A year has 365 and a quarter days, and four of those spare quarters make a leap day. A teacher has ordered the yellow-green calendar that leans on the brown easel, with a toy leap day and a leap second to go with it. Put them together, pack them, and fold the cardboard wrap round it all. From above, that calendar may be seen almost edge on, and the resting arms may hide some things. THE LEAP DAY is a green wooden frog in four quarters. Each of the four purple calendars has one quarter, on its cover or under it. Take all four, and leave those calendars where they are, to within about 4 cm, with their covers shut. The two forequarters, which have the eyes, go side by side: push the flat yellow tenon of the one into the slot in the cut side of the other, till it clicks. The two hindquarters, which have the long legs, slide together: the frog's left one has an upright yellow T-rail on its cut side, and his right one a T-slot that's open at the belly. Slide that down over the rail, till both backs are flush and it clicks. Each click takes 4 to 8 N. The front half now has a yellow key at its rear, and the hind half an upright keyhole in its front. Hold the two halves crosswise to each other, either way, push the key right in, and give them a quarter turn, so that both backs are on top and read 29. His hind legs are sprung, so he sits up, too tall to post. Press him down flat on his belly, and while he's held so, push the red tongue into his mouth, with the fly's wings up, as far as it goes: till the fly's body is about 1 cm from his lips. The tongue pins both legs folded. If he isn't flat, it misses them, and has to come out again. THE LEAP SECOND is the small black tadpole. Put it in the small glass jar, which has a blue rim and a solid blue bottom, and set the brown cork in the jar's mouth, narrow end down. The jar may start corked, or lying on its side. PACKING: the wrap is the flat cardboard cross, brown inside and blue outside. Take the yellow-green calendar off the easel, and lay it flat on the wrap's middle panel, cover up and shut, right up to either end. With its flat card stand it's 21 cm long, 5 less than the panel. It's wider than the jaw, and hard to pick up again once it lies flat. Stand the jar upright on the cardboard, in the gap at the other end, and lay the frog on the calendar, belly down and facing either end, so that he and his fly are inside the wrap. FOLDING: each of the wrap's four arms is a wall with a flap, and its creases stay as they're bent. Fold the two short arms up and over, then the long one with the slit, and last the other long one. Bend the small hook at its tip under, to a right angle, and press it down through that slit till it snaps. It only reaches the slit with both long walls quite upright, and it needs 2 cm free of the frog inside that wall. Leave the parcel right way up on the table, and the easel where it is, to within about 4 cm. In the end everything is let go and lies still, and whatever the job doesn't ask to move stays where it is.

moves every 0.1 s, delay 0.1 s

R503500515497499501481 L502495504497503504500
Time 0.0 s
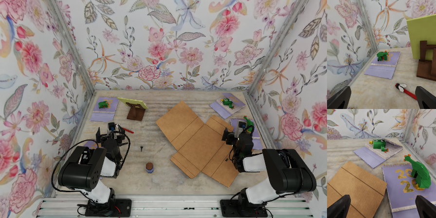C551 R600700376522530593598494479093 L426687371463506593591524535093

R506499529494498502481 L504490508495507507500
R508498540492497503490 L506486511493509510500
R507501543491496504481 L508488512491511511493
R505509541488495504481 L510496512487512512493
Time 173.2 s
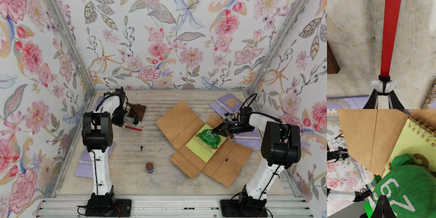C551 R567702373417554517551584480000 L436714388491600502482501402013

L535486472504481496490
L539483473506480496490
L539485473507479496490
L535488471506479496490
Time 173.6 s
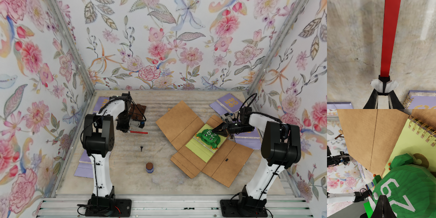C551 R567702373417554517551584480000 L445714378491600499498499400013

L531493471505479496490
L527496474505480496490
L523498478505482496490
L517497488506486497490
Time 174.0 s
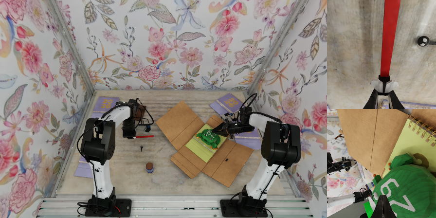C551 R567702373417554517551584480000 L453714368491600497515499401013

L509500497506491497490
L504503503506494498490
L501505503505497498490
L501506503504498499490
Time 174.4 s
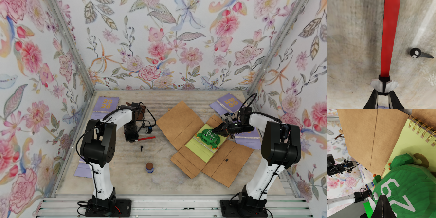C551 R567702373417554517551584480000 L455716365492600498523500403013

L500506503503499499490
L498507502
L497509501
L496511500501499500490
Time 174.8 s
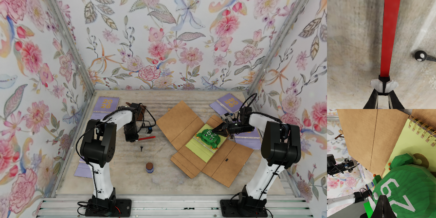C551 R567702373417554517551584480000 L455718366492600500524502403013

L498510500
L499507500
L499505500
L499503500
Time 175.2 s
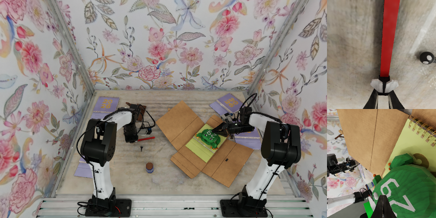C551 R567702373417554517551584480000 L454720366492600499524501403013

L499503500
L499503499
L499503499
L500503499
L499503499
L499502499
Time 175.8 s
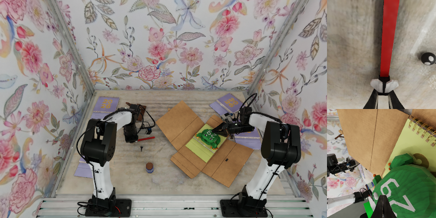C551 R567702373417554517551584480000 L454720366492600500525502403013

hold
hold
hold
hold
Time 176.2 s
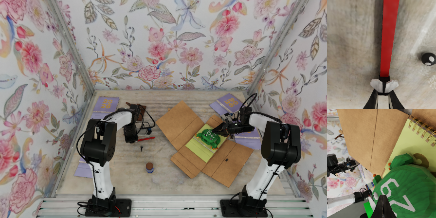C551 R567702373417554517551584480000 L454720366492600500525502403013

L500500500501500500528
L500499501501500500528
L500498501501500500521
L500498501
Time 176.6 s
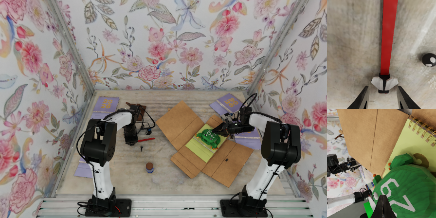C551 R567702373417554517551584480000 L454721366492600500525502403039

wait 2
L496479503502500499500
L492460505504500497500
L491462503506501490500
L493469502509501483500
L496481497508503477500
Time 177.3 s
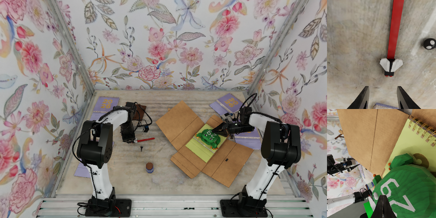C551 R567702373417554517551584480000 L450715367495600503527505404039

L500491495507504475500
L504491499509505473500
L506487503511506472500
L507484505513506471500
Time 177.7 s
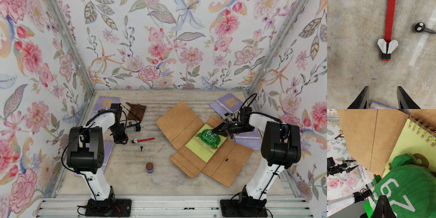C551 R567702373417554517551584480000 L445713364516599507529502404039

L507483506513506471500
L508487503512505470500
L508489502511505470500
L509489499510505469500
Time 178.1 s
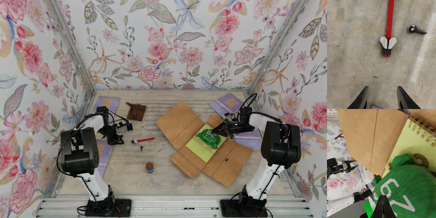C551 R567702373417554517551584480000 L442712364539591515530502405039

L509488497509505469500
L517495499507505475500
L523498500505505482500
L526500502504504488500
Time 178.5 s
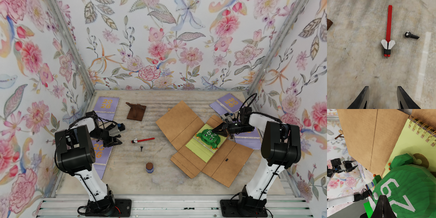C551 R567702373417554517551584480000 L441711363559578520529502404039

L523500505504503491500
L519500506503502493500
L516501506502501493500
L515501505501501493500
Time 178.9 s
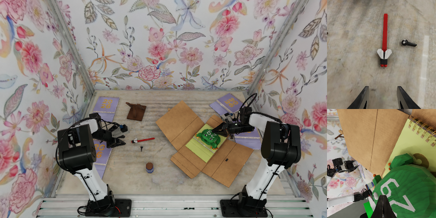C551 R567702373417554517551584480000 L446713364563575520526504404039

L516502504501500494500
L515501503501500494500
L513499502501500494500
L510496503501500494500
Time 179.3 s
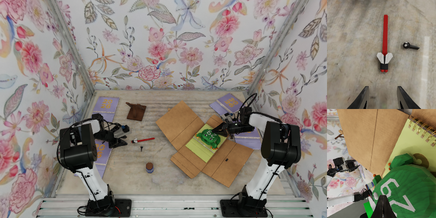C551 R567702373417554517551584480000 L448714365564574520526504403039

L509496503500500495500
L509496501500500495500
L509496501500500495500
L509496501500500495500
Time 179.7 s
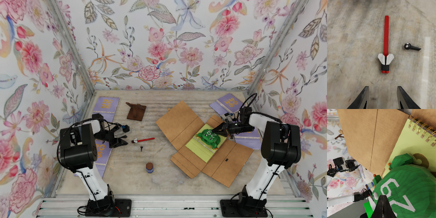C551 R567702373417554517551584480000 L448715365564574521526504404039

L509496500500501495500
L509496500500501495500
L509496500500501495500
L509496500500501495500
L509496500500501495500
L509496500500501495500
L508497500500501495500
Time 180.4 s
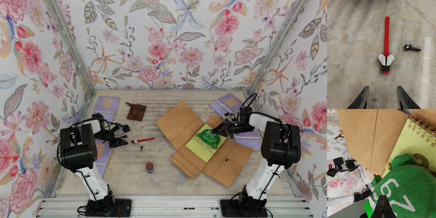C551 R567702373417554517551584480000 L449714365565573521526504404039

L505497500499500497500
L503498500
L501498500
L501498500
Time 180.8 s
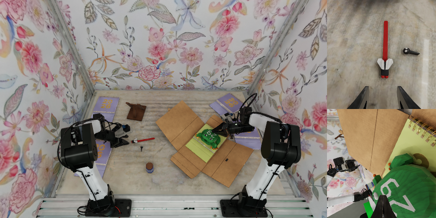C551 R567702373417554517551584480000 L450714365567572520526504403039

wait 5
L505503501500501500500
L508507501
L510510502500502500500
L506509502
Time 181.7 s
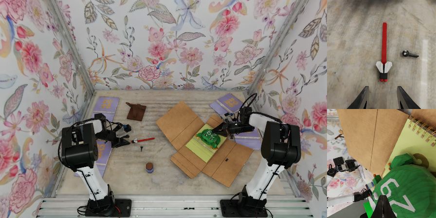C551 R567702373417554517551584480000 L452714365567571519525503403039

L504509502
L504508501501501500500
L506509501
L507510501501502500500
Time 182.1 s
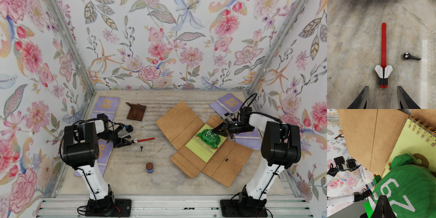C551 R567702373417554517551584480000 L454716366568571518523502403039

L506510501
L504508502
L502506501
L501504501
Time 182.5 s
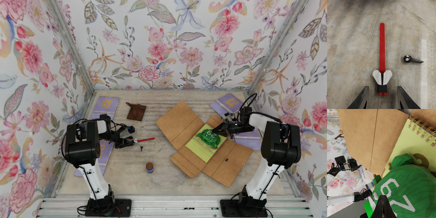C551 R567702373417554517551584480000 L456718366568571517522502402039

L500503501
L500503500
L500503500
L500503500
L500503500
L500503500
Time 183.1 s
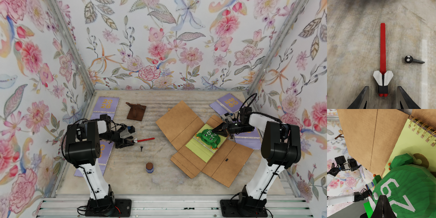C551 R567702373417554517551584480000 L456718366568571517522502402039

L500503500
hold
hold
hold
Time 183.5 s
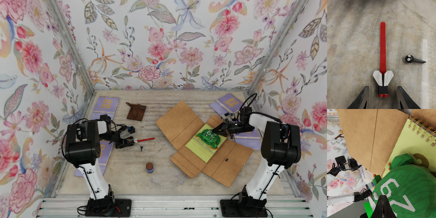C551 R567702373417554517551584480000 L456719366568571518522503403039

hold
hold
R500504496 L500500499500501500460
R501508493501502500500 L500500500500501500460
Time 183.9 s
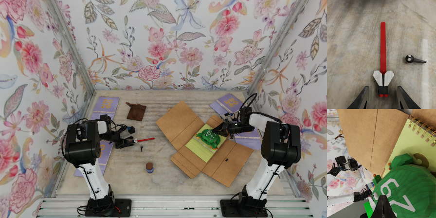C551 R567702373417554517551584480000 L456719366568571518522503403028

R496511491500501500500 L500500500500501500483
R492509494500500500500 L500500500500500500488
R491506497 L499499500500500501488
R491508497 L499500500500501501488
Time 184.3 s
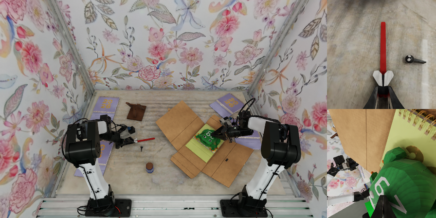C551 R565707369417553516550584477000 L456719366568571518522503402013

R495512495500500497500 L500485501
R500513495498500495500 L500470502502500501490
R503515495496500493500 L499456503
R506517494496500492500 L505452493504497502490
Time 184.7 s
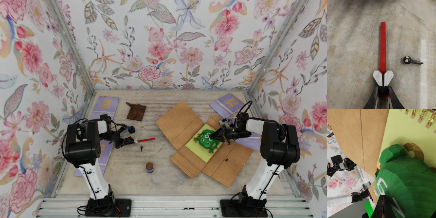C551 R564709368417554515550584477000 L456717366568571516522502402013

R509519493495501491500 L510456481503495502490
R510520493495501491500 L514468472501494502490
R511522493495501490500 L517476469499492501490
R512524493495501490500 L519480472498490501490
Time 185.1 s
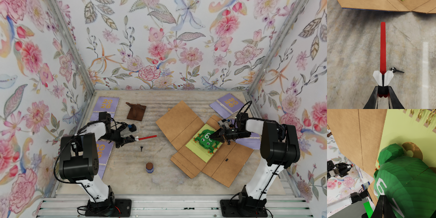C551 R564710368417554515551583477000 L461705360568570521524506403013

R514527493495501489500 L520479476500489502490
R514527492495501489500 L522478481502488502490
R514527492495501489500 L523480483503486502490
R514527492494501489500 L523483485502485501490
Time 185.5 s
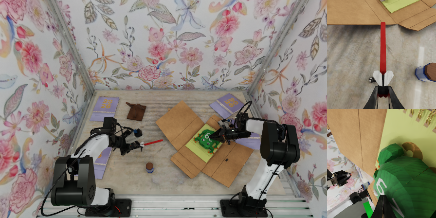C551 R564710368417554515551583477000 L470699348567570524530503405013

R514527492494501489500 L524484487502483501490
R514527492494501489500 L525485491502482501490
R514526493494501489500 L525486493503482500490
R514526493494502489500 L526488497503480500490
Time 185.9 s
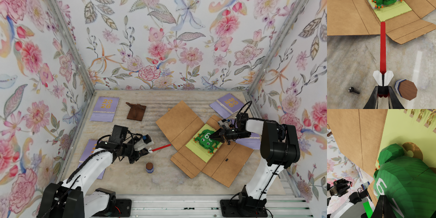C551 R564710368417554515551583478000 L481696338566570527537501407013

R514526493494502489500 L528489500504479499490
R514527493494502489500 L529488503505479499490
R514526492494502489500 L530488508506478498490
R514526492494502489500 L532486513507477497490
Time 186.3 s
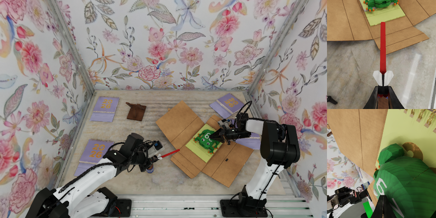C551 R564710368417554515550583478000 L493696330563572530544499410013

R514526492494502488500 L535487515507477496490
R514526492493502488500 L524485519507480496490
R514526492493502488500 L527482521509480494490
R514527492493502488500 L534478521510481492490
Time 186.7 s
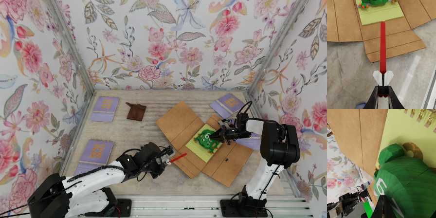C551 R564710368417554515550584478000 L503700326556575534553498415013

R514526492493502488500 L544481516510482492490
R514526492493502488500 L547484516510482492490
R514526492493502488500 L545485519510481491490
R514526493493502488500 L542484521510482490490
